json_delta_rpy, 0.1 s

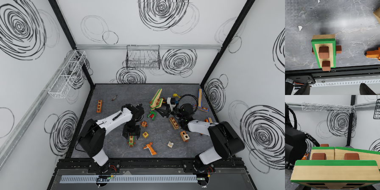R 320 -45 238, 35 93 9, 93 -36 4, 63. L 152 126 99, -31 -2 -95, -8 -100 4, 65. Camera -126 65 886, 64 -1 -77, 0 -100 1

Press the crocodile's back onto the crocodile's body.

{"right": {"grip": 0.54}, "left": {"position": {"x": -0.2, "y": 0.3, "z": -0.1}, "rotation": {"roll": 0.1, "pitch": -0.1, "yaw": -0.1}, "grip": 0.71}}
